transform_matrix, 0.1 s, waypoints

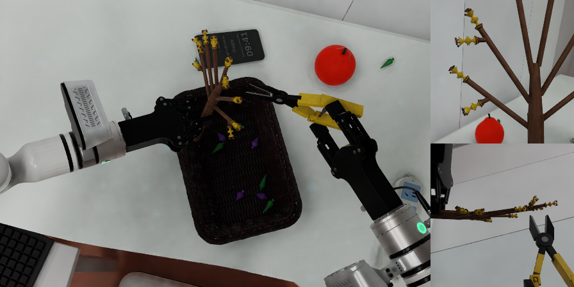R 363 -99 372, 73 68 -6, 20 -13 97, 50. L 375 79 226, 56 -78 -29, -80 -60 9, 15. Camera 145 -1 1005, 24 6 -97, 24 -97 0
right matrix: -0.650 0.200 0.733 0.363 0.724 -0.128 0.677 -0.099 0.229 0.971 -0.062 0.372; gripper: 0.050
left matrix: 0.238 -0.795 0.558 0.375 -0.179 -0.600 -0.779 0.079 0.955 0.086 -0.286 0.226; gripper: 0.015

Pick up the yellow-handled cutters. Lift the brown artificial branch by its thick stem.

right matrix: -0.485 0.302 0.821 0.363 0.780 -0.276 0.562 -0.127 0.397 0.912 -0.102 0.341; gripper: 0.046
left matrix: 0.393 -0.710 0.584 0.373 -0.232 -0.691 -0.685 0.103 0.890 0.134 -0.437 0.230; gripper: 0.000
